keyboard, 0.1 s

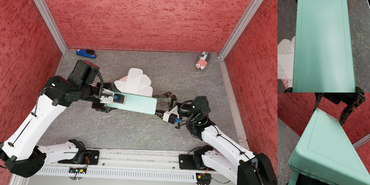R 70 652 324, -98 -4 17, 14 -78 60, 66. L -84 608 320, 64 75 19, -18 38 -90, 66. Camera 916, 1 86 51, 100 -1 0

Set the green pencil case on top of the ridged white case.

R> d1 w3 i5 l1 x13 L> x13
